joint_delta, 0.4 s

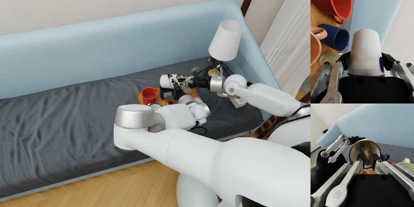R joints -40 74 -13 78 42 -17 -7, 593 106 206, 62 71 -35, 62 -71 -34, 18. L joints 2 -57 83 -89 139 -39 58, 614 128 195, 95 0 -30, 30 23 93, 75. Camera 12 406 974, 52 -17 -84, -31 -95 0

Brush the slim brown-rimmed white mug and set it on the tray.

R597428332500232613506482 L499501502497501503497459
